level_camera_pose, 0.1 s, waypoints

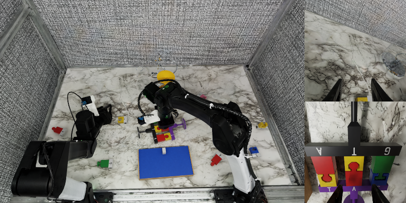R 51 776 407, 0 100 3, -21 -3 98, 43. L -220 738 470, 19 32 93, 90 -43 -3, 43. Camera 844, 0 82 57, 100 0 0
R513694352500600503479497598043 L445684368519532593590457497043

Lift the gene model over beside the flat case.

R514695351500600500480500598043 L445684367519532593591458496043
